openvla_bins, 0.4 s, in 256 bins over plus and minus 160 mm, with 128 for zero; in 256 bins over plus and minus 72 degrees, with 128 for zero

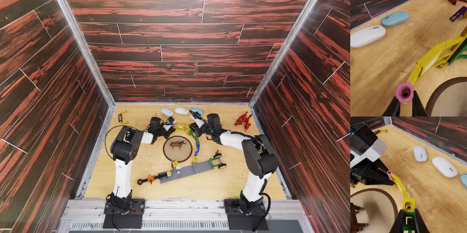R 107 62 957, -67 -13 73, 65 -58 50, 17. L -14 88 1035, 70 -9 71, 59 64 -50, 14. Camera 911, 0 -62 -78

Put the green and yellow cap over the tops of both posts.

129 131 131 129 128 127 3 128 128 128 128 128 128 0
